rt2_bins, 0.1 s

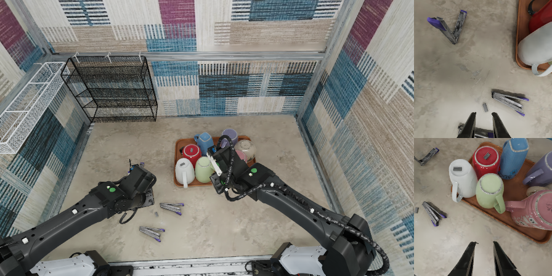R 273 -101 179, 51 30 -81, 50 -87 0, 24. L 237 166 115, 45 -5 -89, 13 -98 13, 21. Camera -123 -58 883, 64 -1 -77, -3 -100 -2

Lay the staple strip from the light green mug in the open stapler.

0 129 123 130 128 127 127 189 123 127 123 128 127 129 194
